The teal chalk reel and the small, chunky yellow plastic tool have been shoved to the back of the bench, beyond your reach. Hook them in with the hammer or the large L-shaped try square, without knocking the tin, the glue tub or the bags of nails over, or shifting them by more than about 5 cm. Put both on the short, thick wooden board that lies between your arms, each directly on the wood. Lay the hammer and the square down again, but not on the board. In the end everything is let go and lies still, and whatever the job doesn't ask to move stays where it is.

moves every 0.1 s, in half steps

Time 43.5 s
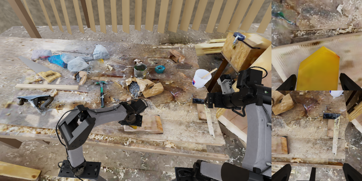C551 R600632341502586550600500495092 L501701346511596525599492488078

hold
hold
hold
L500470500
L501438502
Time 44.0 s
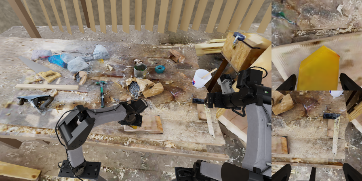C551 R600632341502586550600500495092 L500700345511596525599492488078

L481410503503502500500
L466392506509504498500
L433420502508506501500
L413456506510508505500
L407490506508510509500
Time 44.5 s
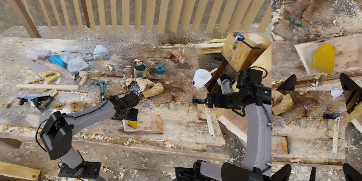C551 R600632341502586550600500495092 L492683346515594532599488488078

L405510500506514513500
L410508503509516511500
L420500508512516508500
L424494513517516504500
L425492517518518503500
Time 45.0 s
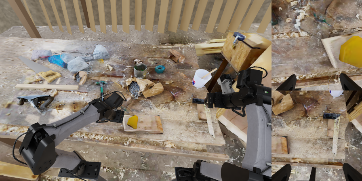C551 R600632341502586550600500495092 L472684345511593535599495484078

L428494517515518503500
L431494518515518503500
L442496516514520501500
L451498513513520500500
L466496513510520496500
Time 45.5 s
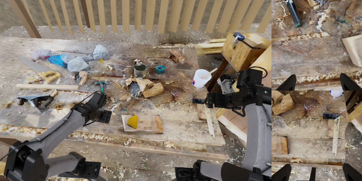C551 R600632341502586550600500495092 L455682346508590542598500482078

L479496515509520495500
L488498513509520495500
L492500512509518495500
L496498511508516493500
L499496514508514493500
